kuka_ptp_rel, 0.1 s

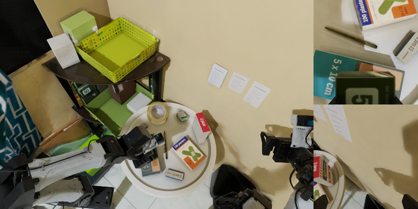R joints -42 38 64 -68 -35 -27, 188 -347 394, 83 2 -55, 2 -100 0, 95. L joints -52 70 39 -30 4 8, 168 71 178, 25 -44 -87, -88 -48 -1, 54. Camera -83 31 960, 53 3 -84, 7 -100 1

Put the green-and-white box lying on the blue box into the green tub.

L: PTP_REL {A1 0.04, A2 0.08, A3 0.08, A4 -0.05, A5 0.02, A6 0.04}
L: GRIP(47.5)
